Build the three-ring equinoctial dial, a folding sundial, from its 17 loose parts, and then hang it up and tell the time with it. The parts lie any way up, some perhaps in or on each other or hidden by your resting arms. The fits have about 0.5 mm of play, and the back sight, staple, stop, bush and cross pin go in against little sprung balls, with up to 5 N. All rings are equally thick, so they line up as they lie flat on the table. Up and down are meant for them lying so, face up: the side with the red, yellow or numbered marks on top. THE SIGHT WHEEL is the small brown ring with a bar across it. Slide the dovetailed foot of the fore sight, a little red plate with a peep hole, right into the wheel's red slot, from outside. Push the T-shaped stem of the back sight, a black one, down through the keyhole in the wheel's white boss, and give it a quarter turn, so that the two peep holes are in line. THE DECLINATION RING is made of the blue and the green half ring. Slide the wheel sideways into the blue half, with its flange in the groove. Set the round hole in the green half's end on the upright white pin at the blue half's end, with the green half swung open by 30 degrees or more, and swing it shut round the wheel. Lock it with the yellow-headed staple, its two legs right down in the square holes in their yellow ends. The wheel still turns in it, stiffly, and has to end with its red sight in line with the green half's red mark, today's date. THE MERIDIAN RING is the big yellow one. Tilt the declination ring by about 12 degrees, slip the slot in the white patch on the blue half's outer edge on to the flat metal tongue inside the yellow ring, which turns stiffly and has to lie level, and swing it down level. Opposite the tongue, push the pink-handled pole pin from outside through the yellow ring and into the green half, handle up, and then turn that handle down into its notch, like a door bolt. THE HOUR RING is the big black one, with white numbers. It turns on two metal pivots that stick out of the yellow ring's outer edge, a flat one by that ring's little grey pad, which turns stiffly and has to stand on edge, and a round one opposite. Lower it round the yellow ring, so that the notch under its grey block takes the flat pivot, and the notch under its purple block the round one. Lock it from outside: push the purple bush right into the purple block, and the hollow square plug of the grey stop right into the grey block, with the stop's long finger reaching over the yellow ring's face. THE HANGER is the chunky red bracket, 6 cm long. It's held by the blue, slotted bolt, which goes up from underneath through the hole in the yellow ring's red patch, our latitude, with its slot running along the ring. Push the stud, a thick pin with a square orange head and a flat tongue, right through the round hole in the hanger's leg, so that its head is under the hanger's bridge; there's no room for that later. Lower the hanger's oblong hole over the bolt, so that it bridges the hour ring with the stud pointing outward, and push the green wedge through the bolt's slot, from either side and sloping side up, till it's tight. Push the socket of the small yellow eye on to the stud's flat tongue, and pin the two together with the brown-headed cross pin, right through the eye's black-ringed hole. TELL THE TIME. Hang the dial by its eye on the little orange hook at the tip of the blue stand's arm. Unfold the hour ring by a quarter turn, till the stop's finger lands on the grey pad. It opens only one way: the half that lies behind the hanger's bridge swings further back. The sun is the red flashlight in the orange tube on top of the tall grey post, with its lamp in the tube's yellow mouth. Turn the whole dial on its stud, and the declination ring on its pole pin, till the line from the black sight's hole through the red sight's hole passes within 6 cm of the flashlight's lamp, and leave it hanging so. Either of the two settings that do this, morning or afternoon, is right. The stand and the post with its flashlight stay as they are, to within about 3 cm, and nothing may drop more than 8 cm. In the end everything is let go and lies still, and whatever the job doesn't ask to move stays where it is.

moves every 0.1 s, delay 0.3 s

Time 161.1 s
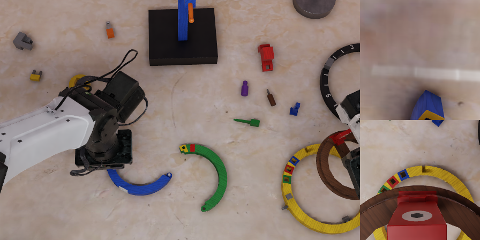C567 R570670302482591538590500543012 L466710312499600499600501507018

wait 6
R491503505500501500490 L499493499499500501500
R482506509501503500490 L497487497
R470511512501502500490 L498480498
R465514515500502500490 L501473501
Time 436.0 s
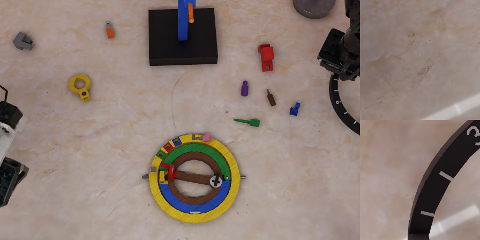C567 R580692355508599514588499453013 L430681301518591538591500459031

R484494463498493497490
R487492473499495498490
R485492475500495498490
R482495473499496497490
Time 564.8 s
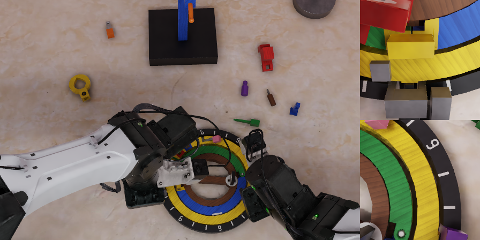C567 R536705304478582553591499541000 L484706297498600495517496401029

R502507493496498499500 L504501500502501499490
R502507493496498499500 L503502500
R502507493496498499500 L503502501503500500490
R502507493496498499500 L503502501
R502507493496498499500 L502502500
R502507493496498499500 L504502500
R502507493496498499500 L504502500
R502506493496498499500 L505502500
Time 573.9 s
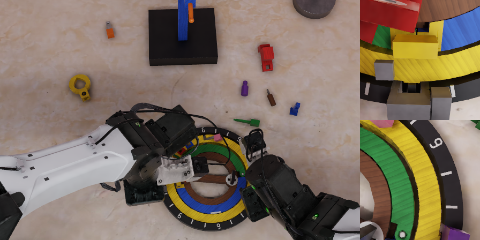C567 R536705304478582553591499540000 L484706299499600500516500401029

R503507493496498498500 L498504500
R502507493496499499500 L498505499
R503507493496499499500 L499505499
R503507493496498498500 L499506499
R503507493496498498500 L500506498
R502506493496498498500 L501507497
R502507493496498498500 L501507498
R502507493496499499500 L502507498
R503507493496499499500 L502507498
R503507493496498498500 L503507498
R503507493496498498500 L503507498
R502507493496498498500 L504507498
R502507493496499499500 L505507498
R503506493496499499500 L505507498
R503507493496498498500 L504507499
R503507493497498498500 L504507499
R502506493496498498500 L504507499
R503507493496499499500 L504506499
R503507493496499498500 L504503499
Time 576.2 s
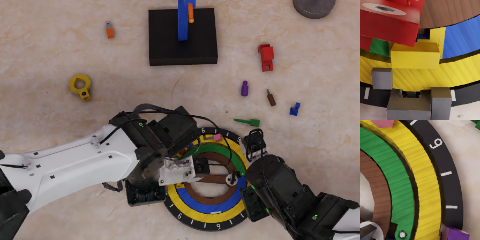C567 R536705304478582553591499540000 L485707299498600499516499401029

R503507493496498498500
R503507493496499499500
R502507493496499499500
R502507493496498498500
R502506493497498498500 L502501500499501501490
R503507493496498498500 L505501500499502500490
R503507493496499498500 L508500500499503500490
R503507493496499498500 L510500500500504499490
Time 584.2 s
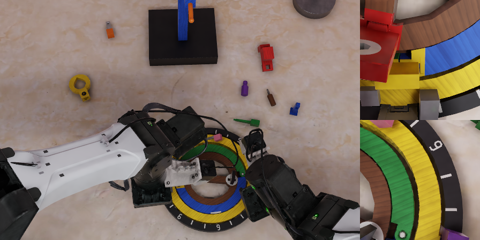C567 R536705304478582553591499540000 L488707297499600495513496401044

R504507494497499498500 L494455502502499502500
R504507494497499498500 L492460500
R504507494497499498500 L489474498500499504500
R504506494497499498500 L489484498500499504500
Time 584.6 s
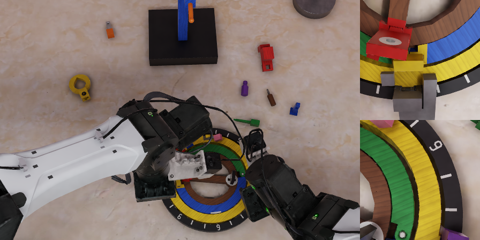C567 R536705304478582553591499540000 L490698299501600497513497401044

R504507494497499498500 L489490498500499504500
R504507494497499498500 L491491499501499503500
R504506494497499498500 L492491500501499503500
R503506494497499498500 L492491501
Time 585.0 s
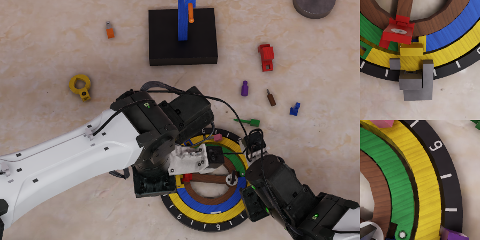C567 R536705304478582553591499540000 L490692299501600497513497401044

R504507494497499498500 L493491501
R504506494497499498500 L495493503
R504507494497499498500 L497496503
R504506494497499498500 L498499503
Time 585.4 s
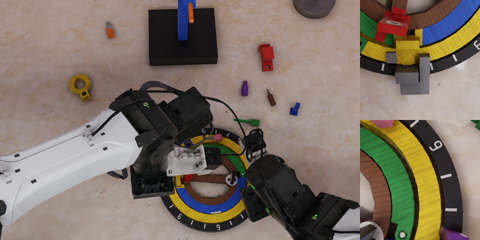C567 R536705304478582553591499540000 L489691298499600496513496401044

R504507494497499498500
R504507494497499498500
R504507494497499498500
R504507494497499498500
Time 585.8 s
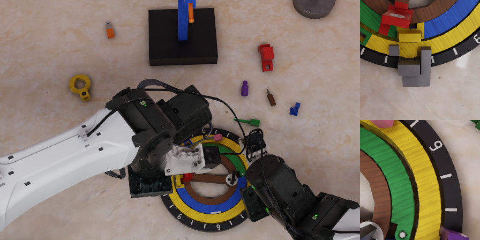C567 R536705304478582553591499540000 L488689298498600497513497401044

R502504496498499499500 L504499501499503495460
R500502498499499500500 L507497502498506490460
R499500500 L509494505498510484478
R497498501500499501500 L510492507497512478500
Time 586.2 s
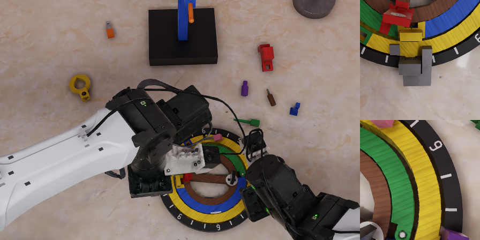C567 R536705304478582553591499540000 L488689298498600497513498401033

R497498501 L510495505496514476500
R497498501 L512499504495516475500
R497498501 L514502503495518474500
R497498500 L515503503496518473500
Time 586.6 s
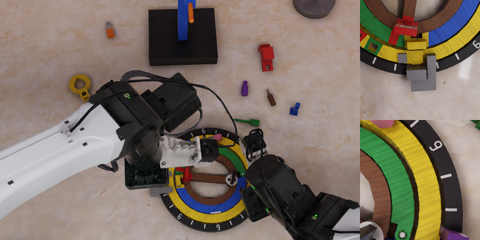C567 R536705304478582553591499540000 L489686301511599496507496400000

R497498500 L515503503496518472500
R497498501 L516502503497518471500
R500495496 L516503503497519470500
R503492491498499500500 L516506503497519470500
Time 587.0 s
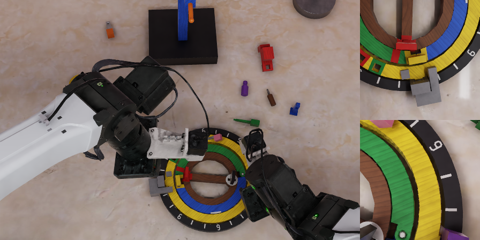C567 R536705304478582553591499540000 L490687303530595489494490401000

R505484488499500500500 L515510502496519471500
R504476489501500501500 L514515501495518471500
R500469502506504504528 L513517499495518471500
R495462517510508506528 L511517499495517471500
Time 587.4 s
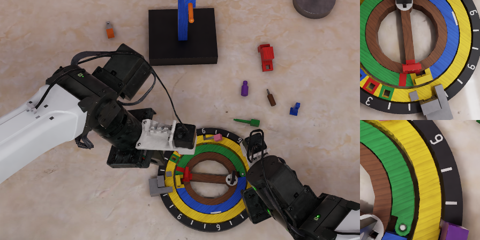C567 R537705302478584550591499541000 L492687306550584481478491403000

R491467536514514506519 L510518499495516472500
R489472550516518506500 L509519500495514474500
R490478548515517506500 L509512500496511478500
R489476554517518508500 L509506501498508481500
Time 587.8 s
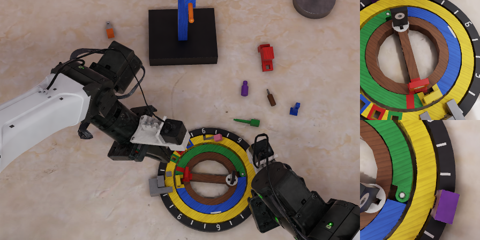C567 R539702299480585549592499540028 L495692308564570470463493407000

R486470561520519509500 L508502501498506483500
R485470558520518509500 L505502500497504487500
R485471560521518509500 L503503499496503490500
R487471559521519508500 L501502497496502493500
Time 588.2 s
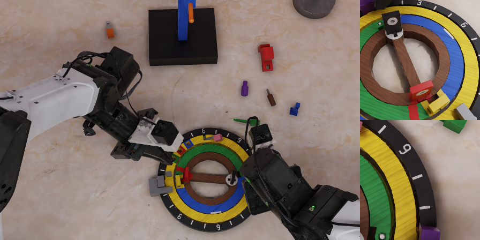C567 R539703307489584554596495527028 L496697309571559461454497411000

R488472556520518508500 L501501496496501494500
R488471553519516508500 L501501496495500495500
R490471547518515507500 L501502496495500495500
R491473543517514507500 L500502496495500496500
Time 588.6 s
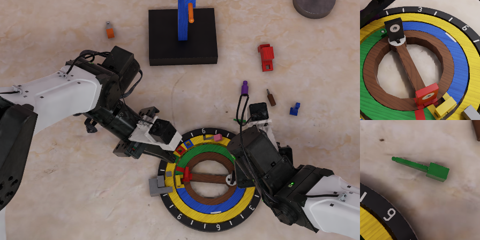C567 R537703319498579561599494512028 L497698310573555459451500413000

R492474539516512506500 L500502497497500497500
R494475534515510506500 L500500497
R495475530514509505500 L500500498
R494475528513508505500 L499501498
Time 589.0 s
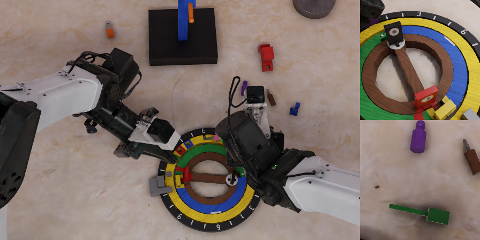C567 R535702328503575566600495501028 L498698310574552458451500413000

R494475528513508505500 L499502498
R494476528513508505500 L498502498
R495477528512508505500 L499502499
R495477526512507505500
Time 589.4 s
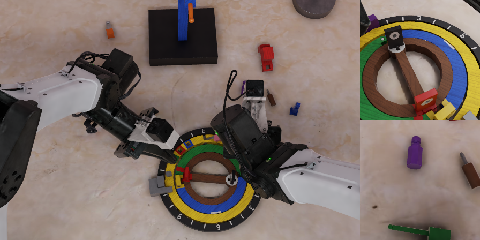C567 R535702331506573568600495496028 L498697310575550457451500413000

R495476524512506505500
R496476521512505504500
R496476520511505504500
R496477519511504504500
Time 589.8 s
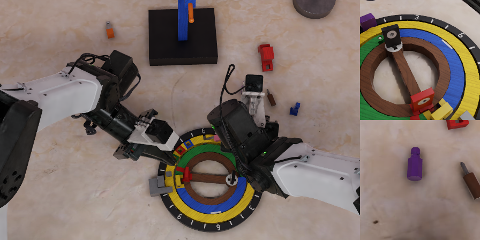C567 R534702335508572569600495493028 L497698309575550457451499413000

R496477519511504504500
R496481516509504504500
R497486511507503503500
R498491506504501502500
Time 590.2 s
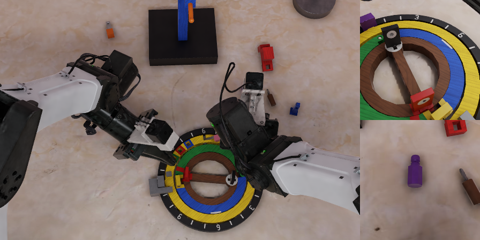C567 R534701336509570571600496491028 L498698309575550457451499413000

R500496502
hold
hold
hold
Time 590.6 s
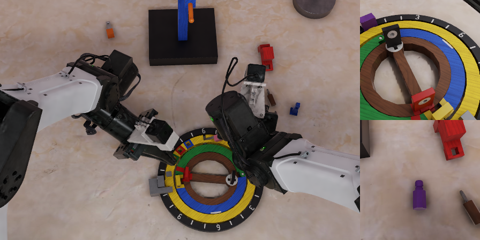C567 R533697340509565576599500488028 L498698309575550457451499413000

hold
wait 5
R500501498
R500502498
R500503498
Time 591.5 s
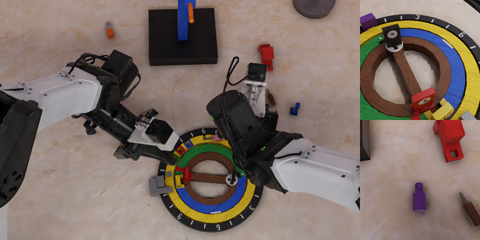C567 R533696340509564576599500488028 L498698309575550457451499413000

R500503498
R500507505
R499511512500499500500
R500517519
R499522523
R498521524
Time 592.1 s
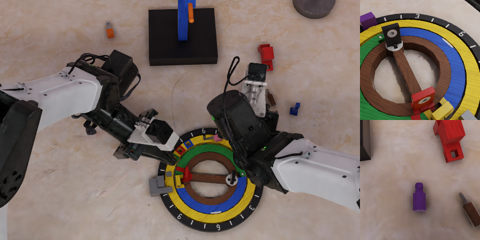C567 R533696341509564576599500488028 L497698309575550457451499413000

R495514524
R492506520502498502500
R492505517502498502500
R493506515
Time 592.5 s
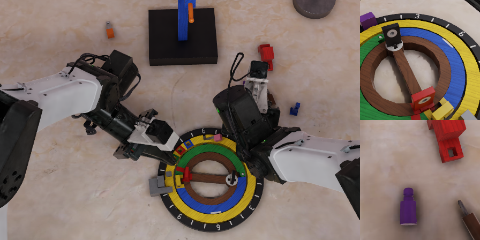C567 R536703345511566575599498487028 L497698309575550457451499413000

R495509514
R496510513
R495507511
R494506511
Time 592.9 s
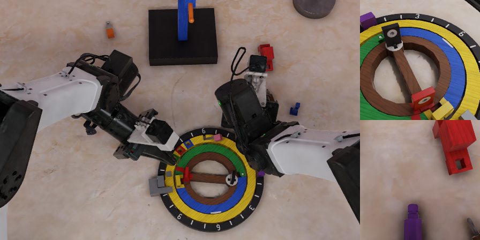C567 R536704349509565575599499489028 L497698309575550457451499413000

R495507512
R495507511
R496508510
R496508511
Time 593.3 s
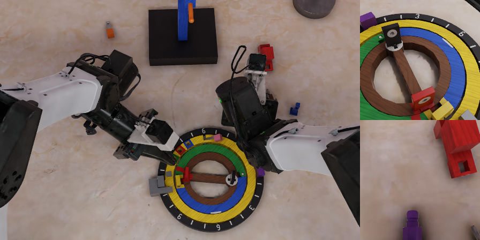C567 R536706351509565575599499489028 L497698309575550457451499413000

R496507510
R496506508
R496505506
R496504506
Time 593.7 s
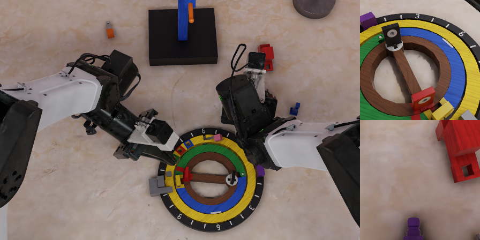C567 R536707352509565575599499489028 L497698309575550457451499413000

R496505505
R496505505
R497504504
R498502503
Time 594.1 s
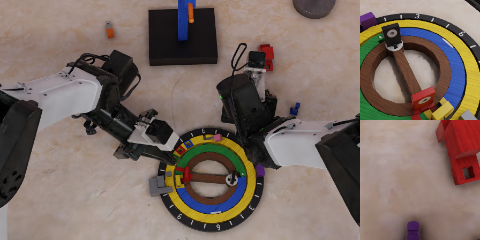C567 R536708353509565576599500489028 L497698309575550457451499413000

R499500502
hold
hold
hold
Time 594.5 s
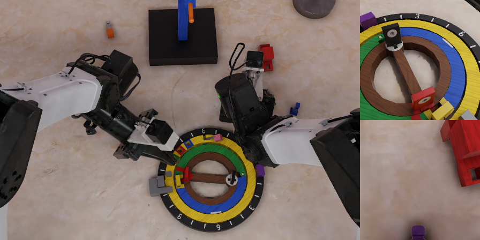C567 R535709354508565576599500489028 L497698309575550457451499413000

hold
R500500500499501500479 L499506501
R500500500500501500479 L499512502
R500500499499501499490 L499518502
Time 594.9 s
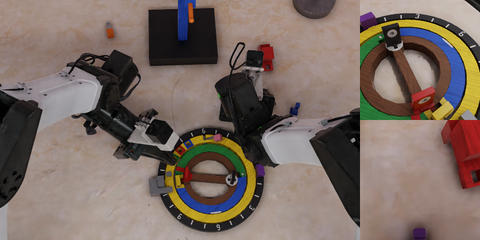C567 R535709354508565576599500489028 L497698309575550457451499413000

R502502498499500499494 L498523501
R501502498499500499494 L498522500
R501501498499500499494 L499517501
R502497497 L500512502
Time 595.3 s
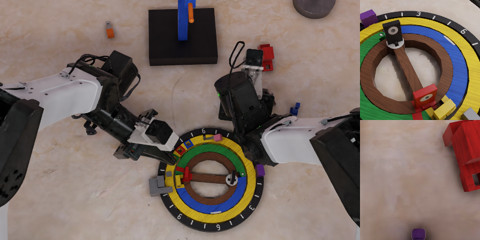C567 R535708355508564576599501489014 L497700309575550457451500413000

R502492496498500499490 L500511501
R500479498499498499490 L499511500
R498467499501497500490 L499512500500500501500
R497467496502491501490 L498512500
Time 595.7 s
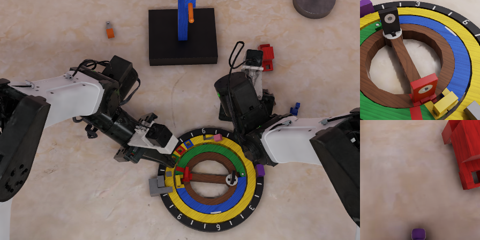C567 R535709354508565576599500489013 L497703309575550457451499413000

R497471494503485502490 L497512500500500503500
R501483487502479502490 L497513499500501503500
R504493480501474501490 L496513499500501504500
R501494479502471501490 L496513498499501504500
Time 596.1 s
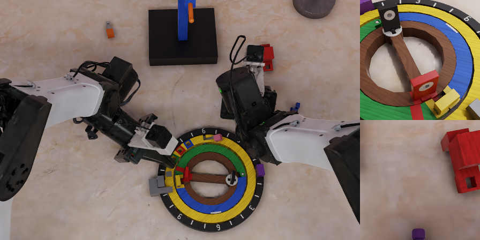C567 R535703353506565575600499493013 L497704309575551458451500413000

R496489481504469502490 L497512498499501503500
R493485483506468503490 L497512498499501503500
R493484482506467504490 L497512498499501503500
R494486481506466503490 L497512498499501503500
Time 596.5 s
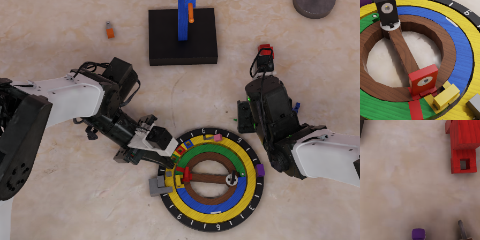C567 R539704347494569572600498510013 L496706309574552458451500413000

R494487479506466503490 L497511498499501503500
R493489476505466503490 L497511498499501503500
R493489474505465503490 L497511498499500503500
R494491473504465503490 L497511498499500504500
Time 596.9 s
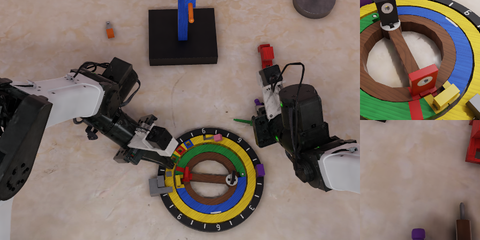C567 R542704341472569567593500538013 L496706309574552458451500413000

R495493470503465503490 L498510498500501504500
R496496466502465502490 L498510498500501504500
R496496464502465503490 L497510498500501504500
R496495464502465503490 L497510499500501504500
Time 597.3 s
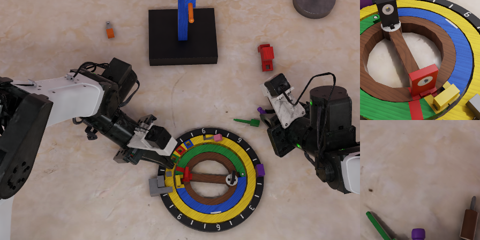C567 R544703336454567558579500561013 L496706309575551458451499413000

R496493466502465504490 L497510499500501504500
R496491468503465504490 L498510498501501504500
R497492466502466505490 L498510498501501504500
R498496462499466505490 L497510499501501504500
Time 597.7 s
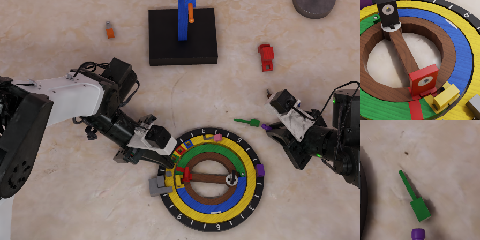C567 R547704328440568543559501581013 L496705310575550457451499413000

R498498460498467505490 L497510499501500504500
R499496460498467506490 L497510499501501504500
R499495459497468506490 L497510498501501504500
R500494462497470506490 L498510498501501504500
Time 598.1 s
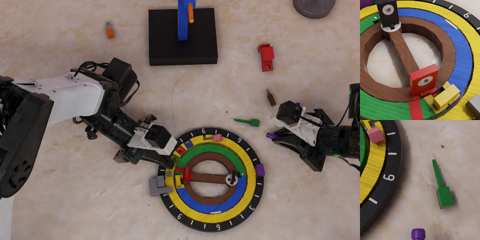C567 R549703323431568526533498594013 L496705310575550457451499413000

R500493464497472507490 L498510498501501504500
R498498469497478507490 L497510498501501504500
R497503473496483506490 L497510499501500504500
R496502477496489505490 L497510499501500504500
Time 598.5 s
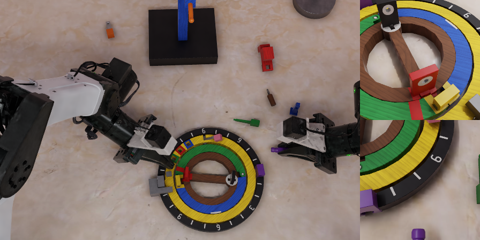C567 R551704317427568505505497600013 L496705310575550457451499413000

R495502482496494505490 L498510498501501504500
R494501486496497504490 L498510498501501504500
R493503487495498504490 L498510498501501504500
R492503487495499504490 L497510499501500504500
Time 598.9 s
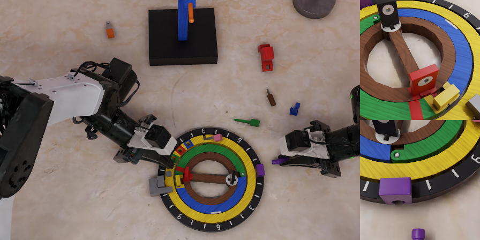C567 R551706313426567494489497599013 L496705310575550457451499413000

R490502487495499504490 L497510499501500504500
R487501486495499504490 L497510499501500504500
R487500486495499504490 L497510498501501504500
R490499486495500503490 L498510498501501504500
